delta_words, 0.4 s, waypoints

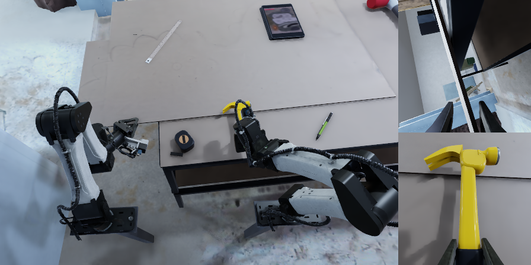R 160 781 409, -2 71 70, 99 -10 12, 28. L -267 835 491, 50 29 82, -29 95 -16, 30. Camera 844, -1 88 47, 100 1 0

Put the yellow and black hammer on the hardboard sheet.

R left 47 up 1 away 156 tipaway 3 ccw 6 tipleft 6 close 28 L left 8 down 14 near 1 tipnear 7 ccw 4 tipright 5 open 5
